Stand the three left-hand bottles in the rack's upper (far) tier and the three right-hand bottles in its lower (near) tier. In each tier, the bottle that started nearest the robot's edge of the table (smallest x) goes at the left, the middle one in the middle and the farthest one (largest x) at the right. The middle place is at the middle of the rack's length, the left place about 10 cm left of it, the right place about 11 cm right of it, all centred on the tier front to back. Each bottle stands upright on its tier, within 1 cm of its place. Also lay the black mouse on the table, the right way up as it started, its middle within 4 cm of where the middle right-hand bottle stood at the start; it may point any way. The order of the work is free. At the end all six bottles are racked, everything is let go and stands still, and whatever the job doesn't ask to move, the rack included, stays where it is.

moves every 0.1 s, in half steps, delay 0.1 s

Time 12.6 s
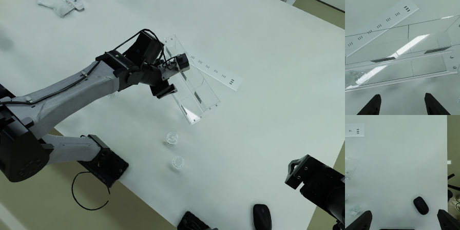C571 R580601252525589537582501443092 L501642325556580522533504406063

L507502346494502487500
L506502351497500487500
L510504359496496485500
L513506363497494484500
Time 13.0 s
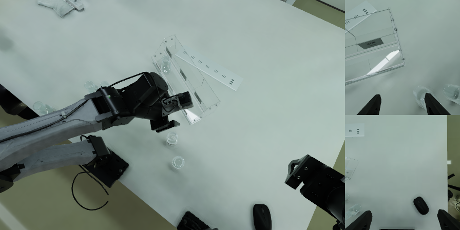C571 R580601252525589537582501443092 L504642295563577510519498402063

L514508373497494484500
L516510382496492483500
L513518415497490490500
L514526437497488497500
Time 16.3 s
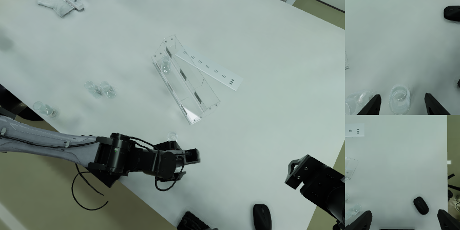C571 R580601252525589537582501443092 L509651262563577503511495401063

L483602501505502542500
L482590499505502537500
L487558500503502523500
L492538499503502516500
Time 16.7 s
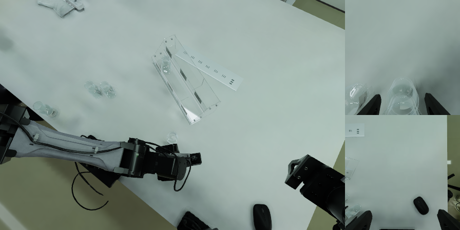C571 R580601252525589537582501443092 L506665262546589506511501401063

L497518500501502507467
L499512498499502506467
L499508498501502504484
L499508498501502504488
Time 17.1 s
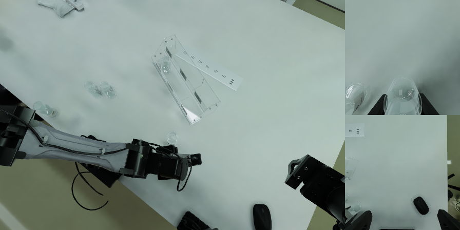C571 R580601252525589537582501443092 L506666262544589506511501401044

L499508498501502504488
L499508498501502504488
L497508500
L496510501
L488486502501500507490
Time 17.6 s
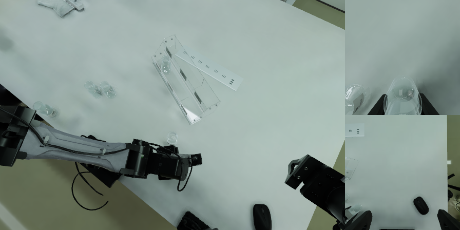C571 R580601252525589537582501443092 L507666262545589506511501401044

L484464503499500508490
L480428504500500510490
L481394502
L487364500500504500490
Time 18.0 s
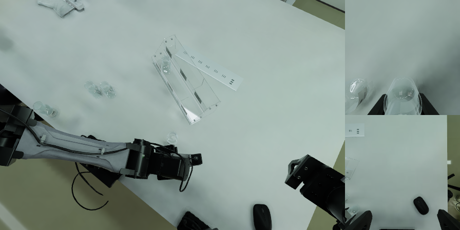C571 R580601252525589537582501443092 L505662263541591507511503401044

L484358500
R492502509503498497470 L478366520498502501490
R485504517509498495470 L475372539497500500490
R449522539514492492483 L475386590499492493490
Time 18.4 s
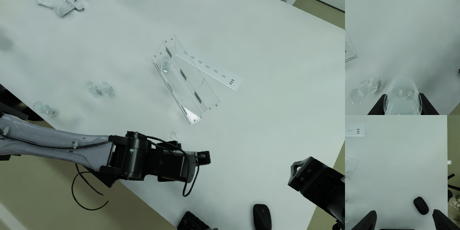C571 R579601253524590537583501444071 L507641263544590507511502401044

R419534552520490489500 L479392627502488483490
R376548569527482489500 L488424667506484479490
R362554580534482491500 L500446685511484476490
R351560589535482495500 L504460690514486476490
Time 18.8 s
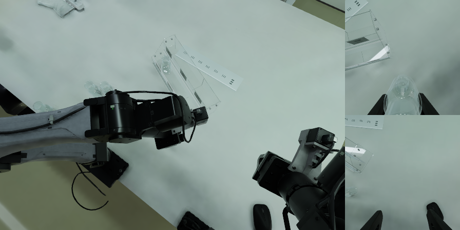C571 R561611261518587545591503458063 L505629288546587516528503404044

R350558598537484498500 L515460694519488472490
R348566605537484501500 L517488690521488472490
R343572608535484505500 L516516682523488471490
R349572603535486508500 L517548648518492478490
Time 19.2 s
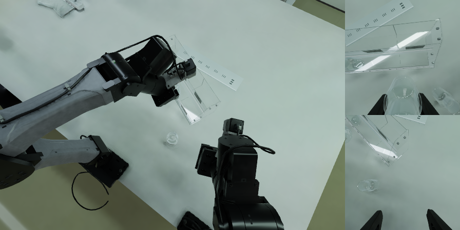C571 R530627272506583555598506481063 L501632320545585528545506411044

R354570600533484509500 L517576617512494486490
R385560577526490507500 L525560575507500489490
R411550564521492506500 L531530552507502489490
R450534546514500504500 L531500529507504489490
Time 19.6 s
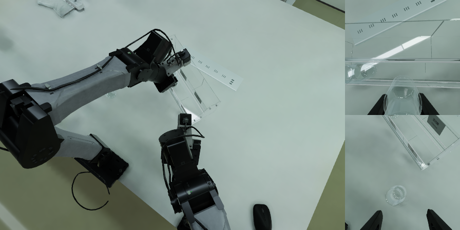C571 R505644282495580559600508498063 L501649337542585531551506414044

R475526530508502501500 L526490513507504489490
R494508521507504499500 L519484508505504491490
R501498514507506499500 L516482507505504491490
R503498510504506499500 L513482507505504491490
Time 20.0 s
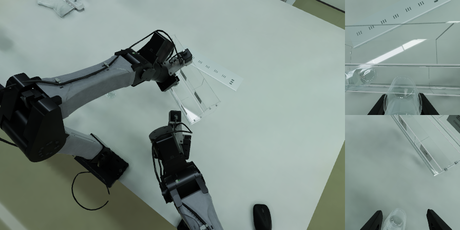C571 R502647285493579560600509499063 L502650339543585532551507414044

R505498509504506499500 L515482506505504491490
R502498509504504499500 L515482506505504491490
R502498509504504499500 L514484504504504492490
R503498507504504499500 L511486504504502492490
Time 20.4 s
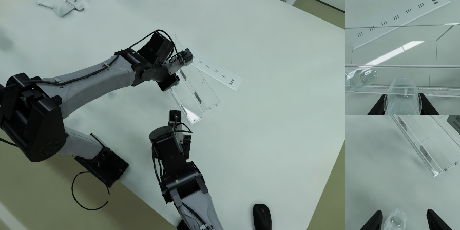C571 R502647285493579561600510499063 L502650339544584532550507414044

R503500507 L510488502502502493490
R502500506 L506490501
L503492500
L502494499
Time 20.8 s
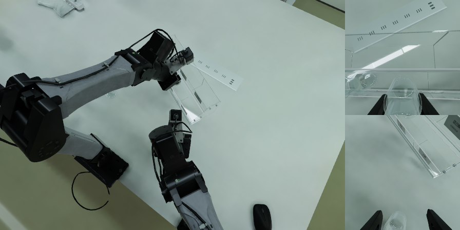C571 R502647286494578562600509497063 L504649339546582532550506413044

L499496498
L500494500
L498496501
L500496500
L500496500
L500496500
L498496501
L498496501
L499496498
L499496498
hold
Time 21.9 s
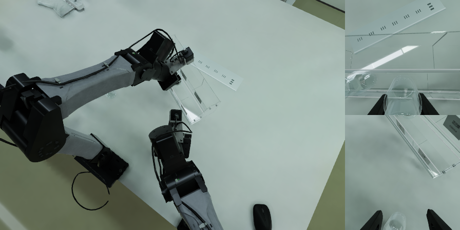C571 R502647286495578562600509497063 L504648339547582533549506413044

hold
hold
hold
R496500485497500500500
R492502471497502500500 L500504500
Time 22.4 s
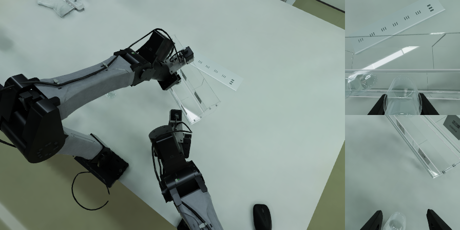C571 R502647286495578562600509497063 L504648339547582533549506413044

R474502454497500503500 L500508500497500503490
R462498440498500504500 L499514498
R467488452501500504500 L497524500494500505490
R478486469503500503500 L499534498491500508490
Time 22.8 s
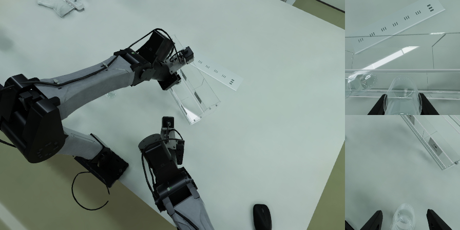C571 R494648279490578561599511502063 L504648339547582533549506413044

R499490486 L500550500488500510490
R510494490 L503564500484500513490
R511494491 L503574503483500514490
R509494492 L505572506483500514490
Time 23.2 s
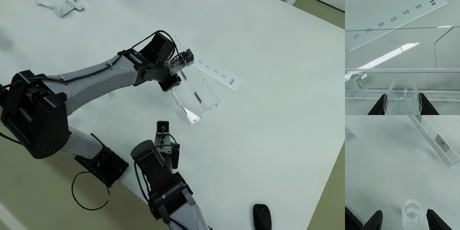C571 R493648278490578562599512501063 L503652339544585530549505413044

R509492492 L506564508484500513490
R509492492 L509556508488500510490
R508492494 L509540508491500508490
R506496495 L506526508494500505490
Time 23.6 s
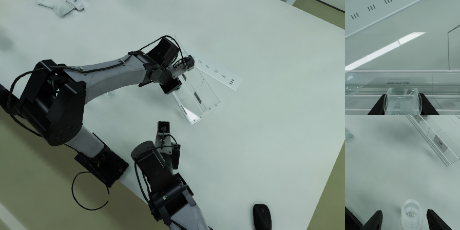C571 R493647278490578562599512501063 L503661339540589524549501413044

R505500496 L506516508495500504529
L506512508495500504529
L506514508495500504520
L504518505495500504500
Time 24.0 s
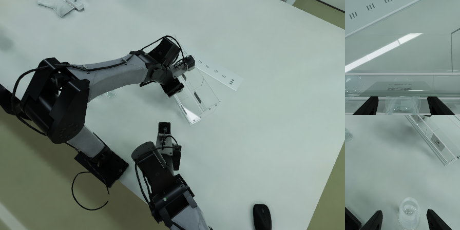C571 R494647277491578562599511500063 L504661340540589524549501413071

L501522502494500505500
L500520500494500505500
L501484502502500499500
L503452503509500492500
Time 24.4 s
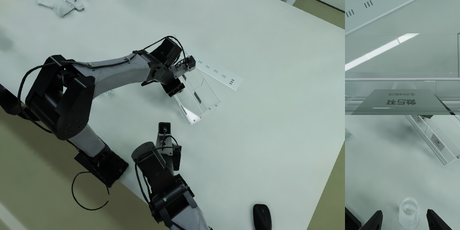C571 R494647277491578562599511500063 L505663340538590522549501413071

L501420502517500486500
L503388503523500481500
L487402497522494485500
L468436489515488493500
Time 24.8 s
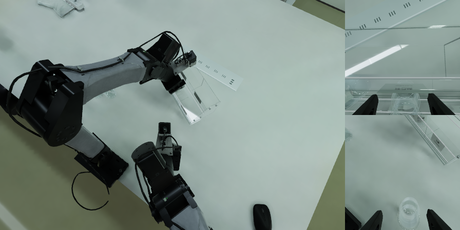C571 R494647277491578562599511500063 L506654341544585529549504413071

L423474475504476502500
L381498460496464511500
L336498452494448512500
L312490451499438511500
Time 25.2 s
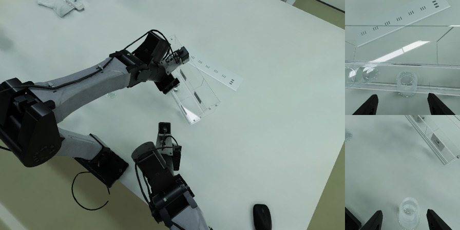C571 R494647277491578562599511500063 L497648338544583535556505417071

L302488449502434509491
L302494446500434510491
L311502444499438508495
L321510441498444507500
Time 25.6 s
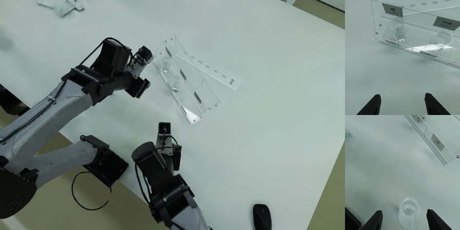C571 R494647277491578562599511500063 L469642332531581550579508439063

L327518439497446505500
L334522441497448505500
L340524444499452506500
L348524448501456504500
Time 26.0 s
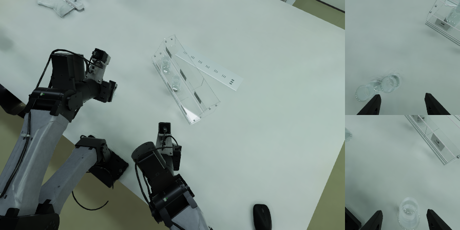C571 R494647277491578562599511500063 L439640327509578562596510473063

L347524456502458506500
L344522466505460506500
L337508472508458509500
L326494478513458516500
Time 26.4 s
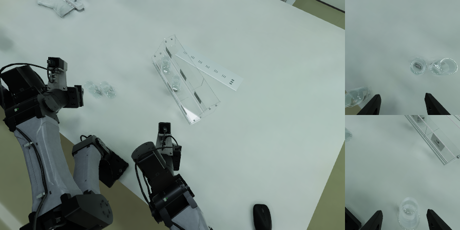C571 R494647277491578562599511500063 L410641319485577562599513509063

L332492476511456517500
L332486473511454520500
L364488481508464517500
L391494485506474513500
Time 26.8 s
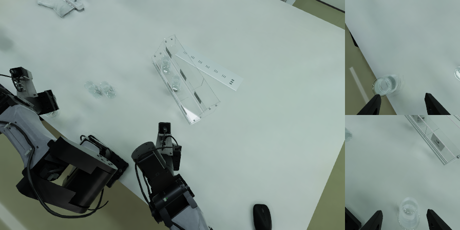C571 R494647277491578562599511500063 L384646312468578553592513537063

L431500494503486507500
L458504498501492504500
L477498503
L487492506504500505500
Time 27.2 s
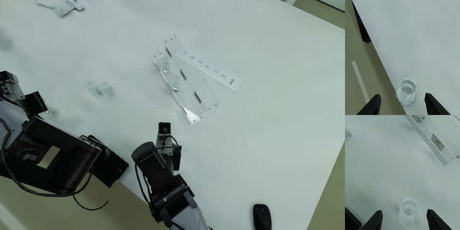C571 R494647277491578562599511500063 L375649311464579550589512544063

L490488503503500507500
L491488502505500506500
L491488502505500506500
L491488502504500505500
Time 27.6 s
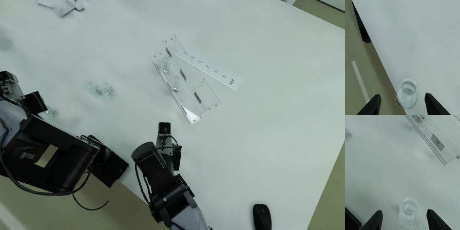C571 R494647277491578562599511500063 L374649311464579550589513544063

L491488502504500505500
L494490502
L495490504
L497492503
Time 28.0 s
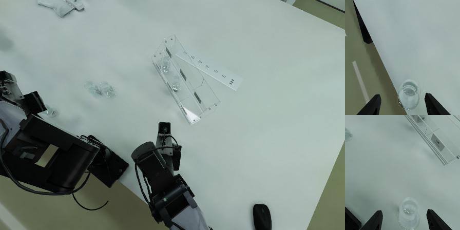C571 R494647277491578562599511500063 L374648311463578550589513545063

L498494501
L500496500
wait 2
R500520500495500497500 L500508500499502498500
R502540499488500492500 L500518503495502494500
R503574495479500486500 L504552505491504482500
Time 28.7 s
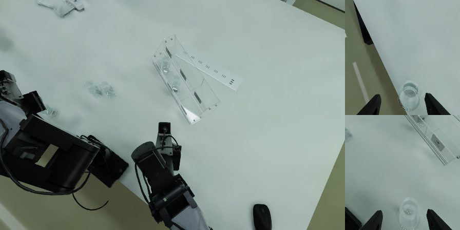C571 R494647277491578561599511500063 L373648311463577551589513544063

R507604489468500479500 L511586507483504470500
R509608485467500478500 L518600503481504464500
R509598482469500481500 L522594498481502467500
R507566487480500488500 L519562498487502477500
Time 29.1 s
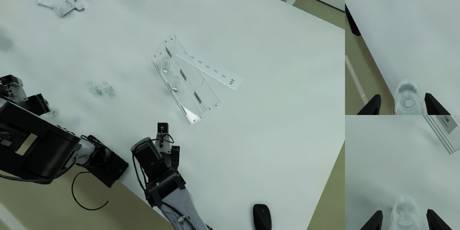C571 R495660276499587550600502499063 L374659311474585546590504543063

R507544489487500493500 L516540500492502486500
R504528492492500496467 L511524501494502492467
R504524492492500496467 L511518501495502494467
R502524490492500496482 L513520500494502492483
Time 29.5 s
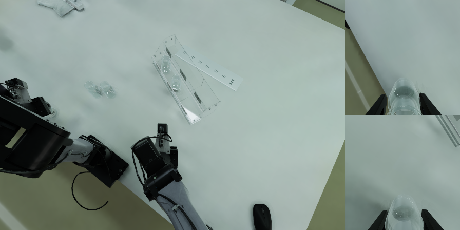C571 R495664275502588547600499499046 L375663311478587544590501543045

R504524489492500496487 L513520500494502492488
R504524489492500496487 L513520500494502492488
R505524491492500496487 L513520500494502492488
R505524491492500496490 L517520499494502492490
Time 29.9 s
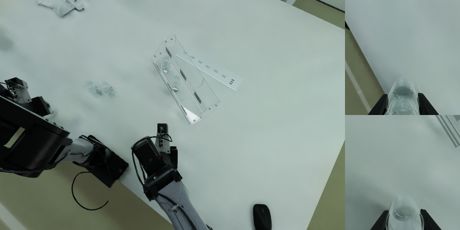C571 R495664276502588547600499499044 L374663312479587544591501542043

R506524488492500496490 L519520498494502492490
R514498499494508499490 L534504488492502486490
R524472511498516501490 L549490478489500483490
R546450532496538501490 L574446484489508483490
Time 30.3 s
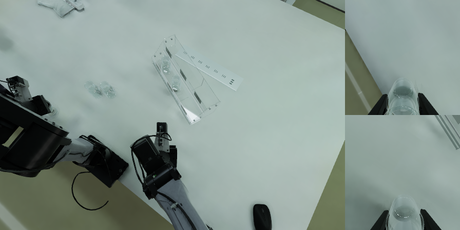C571 R495664277502589546600499498044 L376663313481588543591500541043

R564432551494556502490 L592402493490516485490
R580412574498576504490 L621362516496530495490
R597408576500586503490 L648348530498540501490
R606412577503594503490 L677368537498548501490
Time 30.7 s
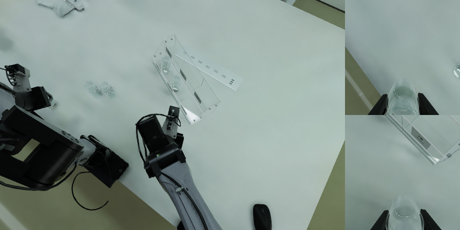C571 R502654289510589546596504472044 L387647317487588546596500528043

R607416576504596502490 L680384535497546500490
R602444572506594501490 L669418544501544502490
R596466569507590499490 L658438555507540505490
R579502550503572497490 L656474559505540503490
